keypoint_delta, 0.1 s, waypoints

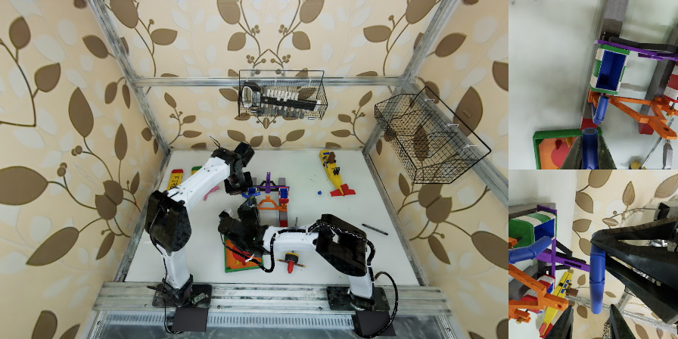R -21 700 423, 14 17 98, -18 -96 19, 30. L -63 704 471, 13 98 17, 97 -16 18, 11. Camera 871, -2 77 64, 100 2 0

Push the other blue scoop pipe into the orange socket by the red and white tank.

R500502513497506498496497500 L501504500491502498513498502
